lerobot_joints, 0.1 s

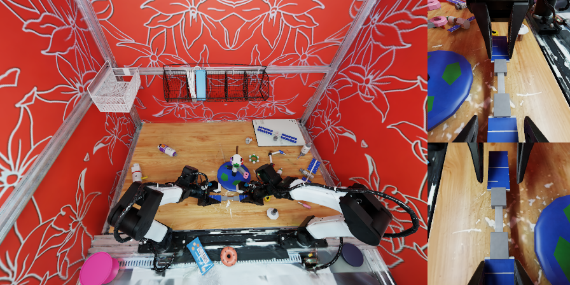R joints 38 77 31 -12 -33 -42, 172 -57 61, 2 71 -70, 100 -4 -1, 31. L joints -26 84 24 5 54 49, 178 62 65, -5 -88 -47, -100 6 0, 49. Camera -148 96 863, 64 -2 -77, -3 -100 1
{"right_j1.pos": 37.7, "right_j2.pos": 77.4, "right_j3.pos": 31.0, "right_j4.pos": -11.8, "right_j5.pos": -33.4, "right_j6.pos": -41.5, "right_grip.pos": 33, "left_j1.pos": -25.6, "left_j2.pos": 83.8, "left_j3.pos": 24.0, "left_j4.pos": 5.4, "left_j5.pos": 54.3, "left_j6.pos": 48.5, "left_grip.pos": 53}

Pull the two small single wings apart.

{"right_j1.pos": 37.7, "right_j2.pos": 77.4, "right_j3.pos": 31.0, "right_j4.pos": -11.9, "right_j5.pos": -33.4, "right_j6.pos": -41.5, "right_grip.pos": 0, "left_j1.pos": -26.1, "left_j2.pos": 83.6, "left_j3.pos": 22.1, "left_j4.pos": 8.4, "left_j5.pos": 52.9, "left_j6.pos": 46.7, "left_grip.pos": 53}
